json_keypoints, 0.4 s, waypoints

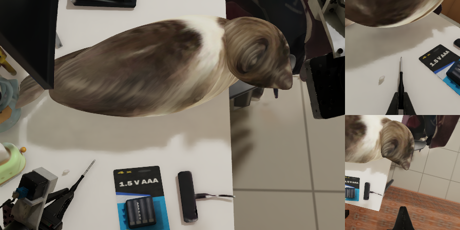R 292 -195 264, 38 2 -92, 4 -100 0, 0. L 273 186 22, 62 -60 -51, -66 -75 6, 8. Camera 98 34 727, 38 -7 -92, -19 -98 0
{"right": {"points": [245.8, -196.8, 374.9, 291.4, -184.8, 264.1, 292.3, -204.8, 264.1]}, "left": {"points": [198.2, 257.3, 82.9, 263.6, 175.2, 23.2, 282.4, 196.4, 21.4]}}

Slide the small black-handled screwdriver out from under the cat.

{"right": {"points": [245.6, -196.8, 374.9, 291.2, -184.8, 264.1, 292.1, -204.8, 264.1]}, "left": {"points": [190.2, 284.0, 86.4, 244.3, 191.2, 32.0, 260.5, 202.9, 31.8]}}
